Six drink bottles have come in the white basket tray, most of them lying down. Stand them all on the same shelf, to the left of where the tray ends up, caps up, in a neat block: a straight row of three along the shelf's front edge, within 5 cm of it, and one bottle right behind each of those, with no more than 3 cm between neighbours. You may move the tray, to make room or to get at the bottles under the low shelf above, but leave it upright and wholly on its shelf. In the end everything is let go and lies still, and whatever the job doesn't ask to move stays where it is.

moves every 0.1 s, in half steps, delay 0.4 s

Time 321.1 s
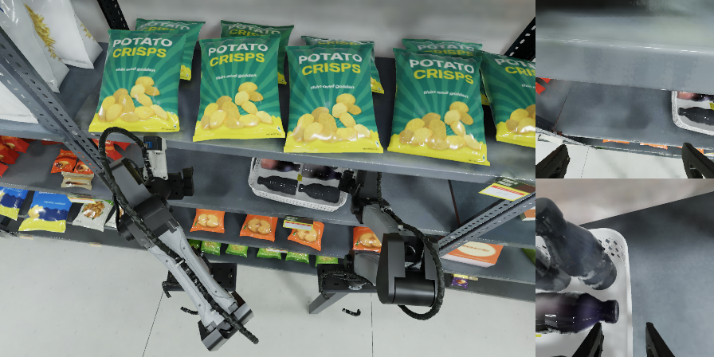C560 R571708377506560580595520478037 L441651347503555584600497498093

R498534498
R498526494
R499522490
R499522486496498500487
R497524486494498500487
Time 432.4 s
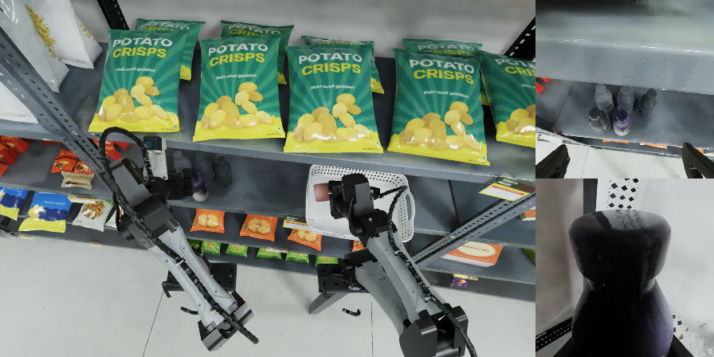C560 R550698356485566574518575437057 L441651346503555584600497498093

R436426535545466474490
R430424540547468476490
R420424542551468477490
R412424542551470479490
R408430543551470481490
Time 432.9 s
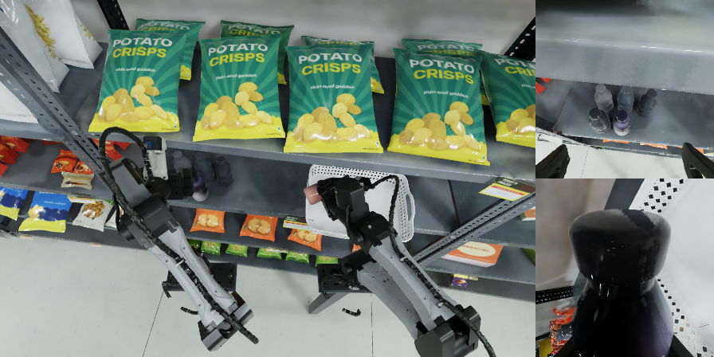C560 R542694355477559577546577455057 L441651346503555584600497498093

R406434541551472483490
R432432537546482494490
R430432534546484496490
R422436534546482496490
R431446527540484496490
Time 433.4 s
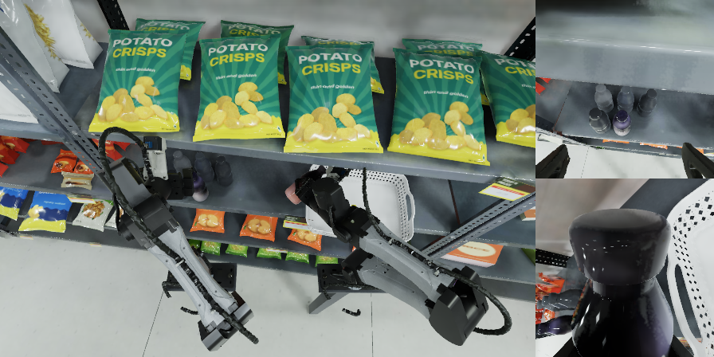C560 R526693358467554578570569482057 L441651346503555584600497498093

R425450526540482496490
R419444526544482496490
R427444524540484500490
R419450522540482498490
R413442524544482500490
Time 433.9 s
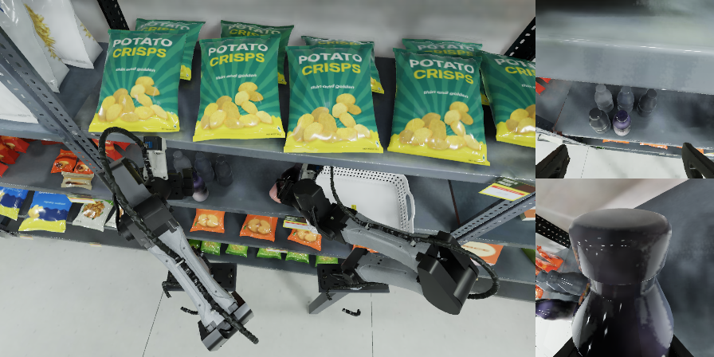C560 R513695361461548578580560504057 L441651346503555584600497498093

R419440522540484502490
R413444520540482502490
R411444523544482504490
R415444520540484506490
R413454516540482504490
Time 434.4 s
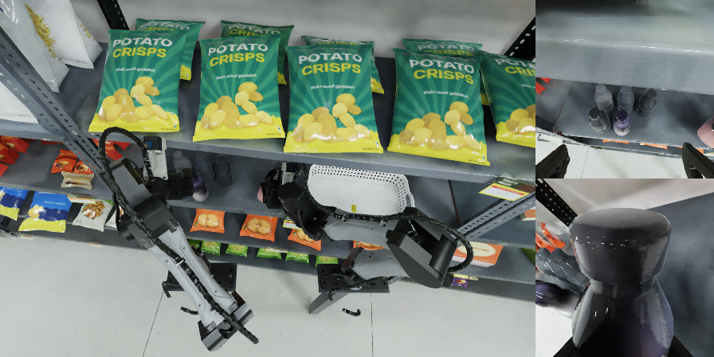C560 R500699361455544577586546524057 L441651346503555584600497498093

R409454515542480504490
R413450516540482506490
R411460515540480506490
R409462513542480506490
R413462512538480508490
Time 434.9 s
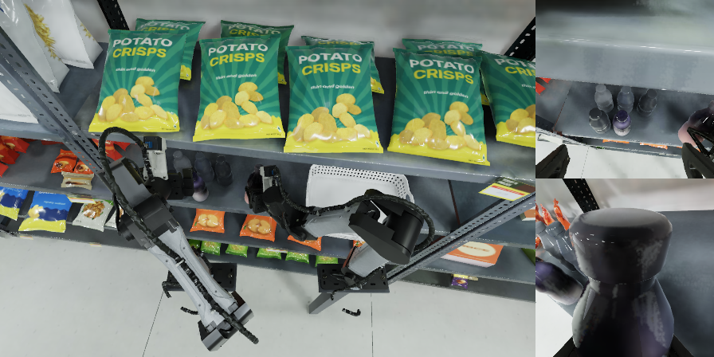C560 R488704362448540576585532542057 L441651346503555584600497498093

R410470509538478506490
R414470508538478508490
R414472510536480508490
R432466505531484512490
R444462505527486515490
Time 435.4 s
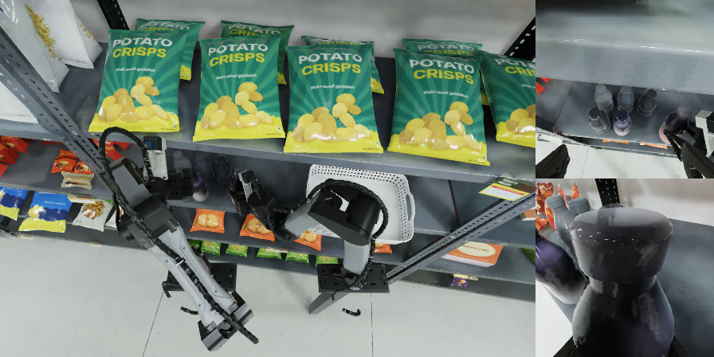C560 R475710364442535574581515557057 L441651346503555584600497498093

R452462504523490517490
R454466506519490519490
R460470504517492517490
R464472502515492517490
R468478502513494515490
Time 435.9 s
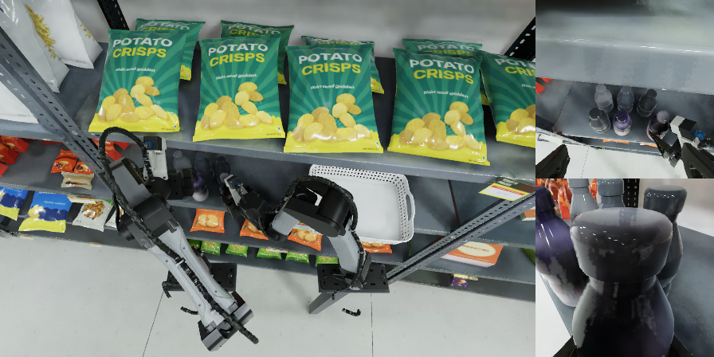C560 R466716366437530572576501565057 L441651346503555584600497498093

R470482502511494513490
R472486499509494512490
R474490499508494510490
R478490497506494510490
R482490495504494508490
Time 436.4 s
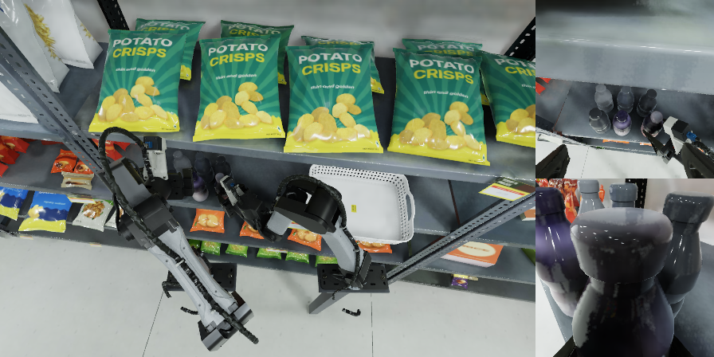C560 R462716367435524572574499567057 L441651346503555584600497498093

R486490495502494508490
R486490493502496508490
R486492493502496508490
R486490495502496508490
R488490495502496508490
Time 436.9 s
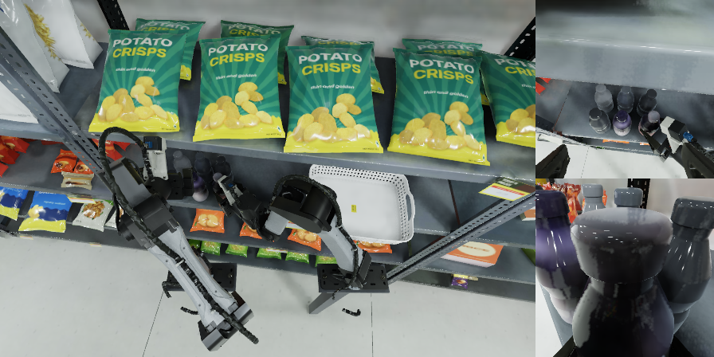C560 R460716368434522572573497568057 L441651346503555584600497498093

R490490495500496506490
R492492494
R494492496
R496492500
R498492502
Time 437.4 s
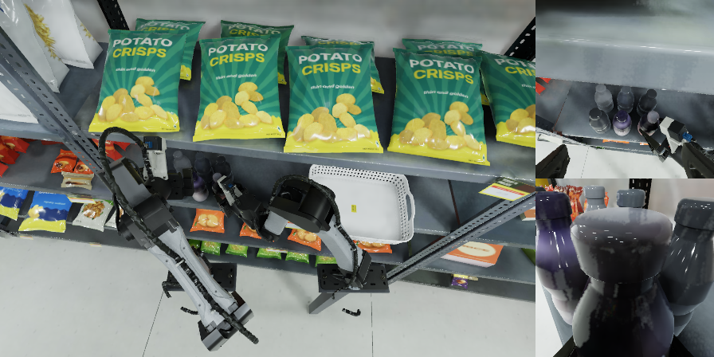C560 R459717368433520571573498569057 L441651346503555584600497498093

R500492504
R500492504
R500492504
R500492504
R500494502
R500494502
R500494502
R500494502
R500494502
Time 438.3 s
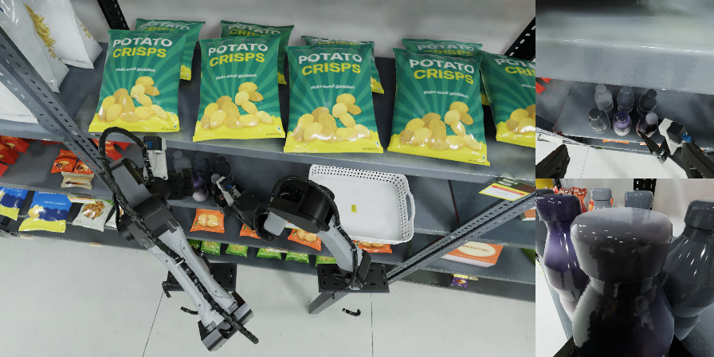C560 R458716367431520570571499570057 L441651346503555584600497498093

R500496502
R500496502
R500496502
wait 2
R502498500502500500515
R502498500502500500515
R502498500500500500513
R506516498498500494500
R508526496495500488500
R508526496495500488500
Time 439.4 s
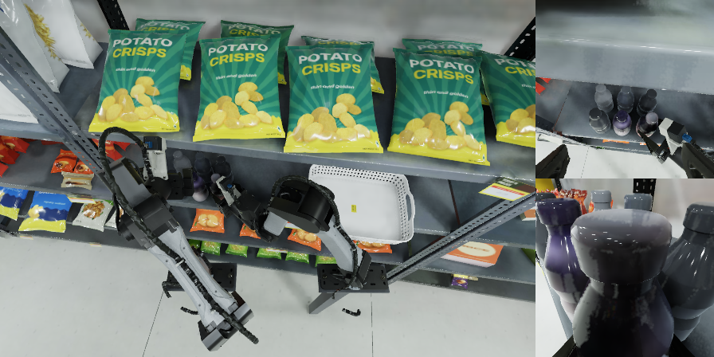C560 R458715367431517570571500570064 L441651346503555584600497498093

R521522481495500488500
R536514468496500490500
R554500451496502492500
R559484441
R548478452
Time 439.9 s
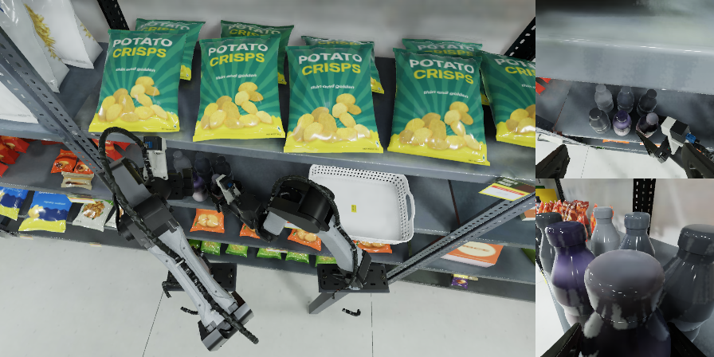C560 R457713368431515571571501570070 L441651346503555584600497498093

R557476473494518496493
R568478495488532493493
R582482504481542487486
R591496509477546481490
R601518509473550473485
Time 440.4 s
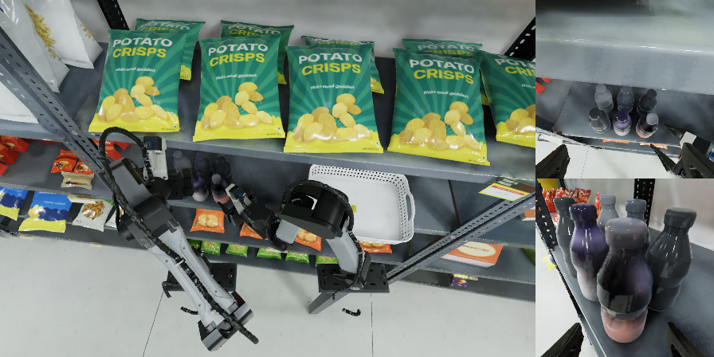C560 R467712358431520570571498570069 L441651346503555584600497498093

R610534504470550467490
R618538500470550467490
R622534498470550467495
R596534495477540471500
R594528495479538473500
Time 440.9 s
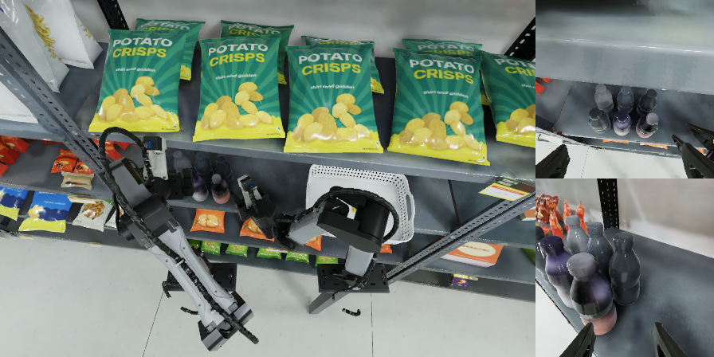C560 R479701359448526581585503553048 L441651346503555584600497498093

R598518495481540473500
R588510496485536477500
R594500495487538479500
R602502493485540477500
R596504493487536477500
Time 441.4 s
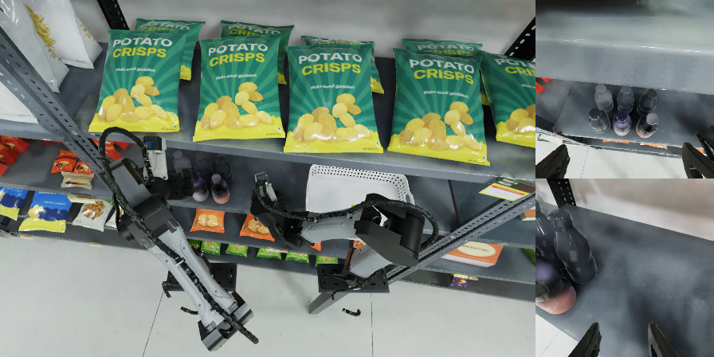C560 R496703359472543586595499532042 L441651346503555584600497498093

R602500491487538477500
R601500487487536477500
R599500487489536477500
R578498490493528480500
R570500490495524482500
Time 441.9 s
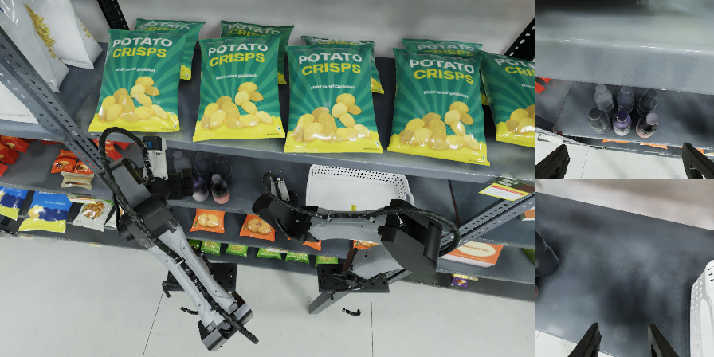C560 R509701357492552585599494514042 L441651346503555584600497498093

R564498491495522482500
R560494491497522484500
R552492493497520486500
R548492494499516486500
R546492496499514486500
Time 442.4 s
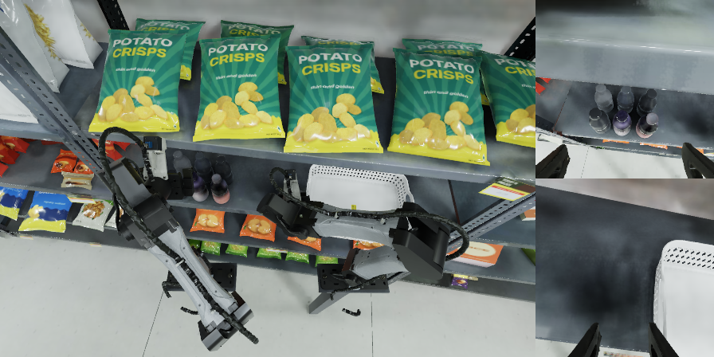C560 R521701355508558581599487499042 L441651346503555584600497498093

R542490496499514486500
R542490496499514486500
R540490496501514486500
R534492496501510486500
R528492499503508488500
